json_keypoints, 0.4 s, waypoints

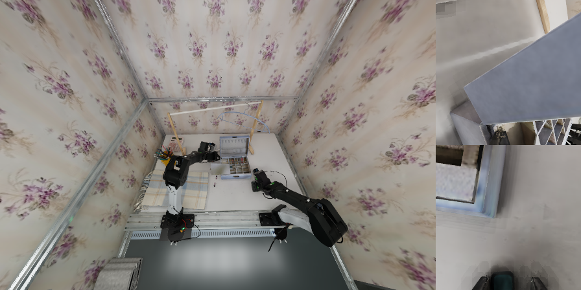R 222 -219 15, 48 7 -88, 17 -99 1, 33. L 420 32 66, 22 -78 -58, -25 -62 74, 0. Camera -124 59 886, 64 -1 -77, -2 -100 0
{"right": {"points": [165.0, -227.1, 119.7, 217.8, -192.7, 14.2, 226.7, -245.3, 14.9]}, "left": {"points": [392.9, 126.3, 135.2, 417.2, 26.0, 73.1, 422.2, 38.4, 58.3]}}

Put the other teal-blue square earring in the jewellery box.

{"right": {"points": [167.0, -224.5, 117.8, 220.2, -186.4, 13.6, 230.1, -239.9, 13.4]}, "left": {"points": [391.2, 126.3, 127.7, 414.5, 27.9, 62.4, 419.1, 40.7, 47.7]}}
